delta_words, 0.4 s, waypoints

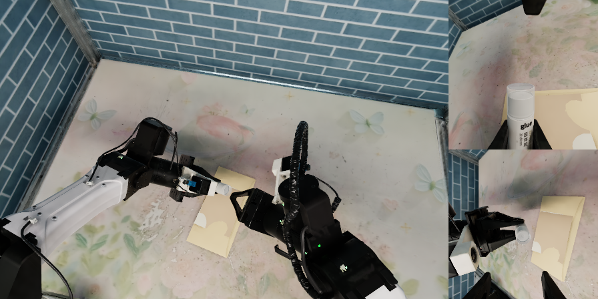R 40 568 145, -54 67 51, 72 68 -13, 51. L -27 650 203, 86 51 -8, -28 33 -90, 24. Camera 763, 0 91 42, 100 0 0

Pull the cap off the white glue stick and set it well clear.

R left 7 down 1 away 10 tipaway 1 cw 1 open 1 L right 9 up 21 near 6 tipaway 4 cw 6 tipright 5 close 12
